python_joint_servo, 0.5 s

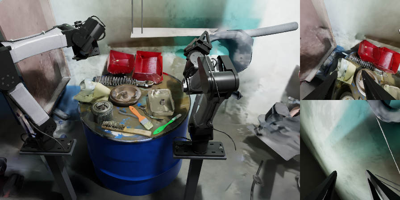R joints 9 75 22 84 24 113, 349 -321 340, 84 -29 46, 54 46 -71, 68. L joints -42 76 75 -51 -43 -51, 322 178 280, 79 22 -58, 35 -93 12, 59. Camera -614 -133 790, 77 3 -64, 3 -100 0
right.servo_j([0.155, 1.303, 0.382, 1.468, 0.424, 1.974])
right.gripper.move(0.068)
left.servo_j([-0.741, 1.333, 1.304, -0.889, -0.757, -0.898])
left.gripper.move(0.059)

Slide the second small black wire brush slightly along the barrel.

right.servo_j([0.155, 1.303, 0.382, 1.468, 0.423, 1.974])
left.servo_j([-0.729, 1.335, 1.280, -0.944, -0.601, -0.860])
left.gripper.move(0.060)
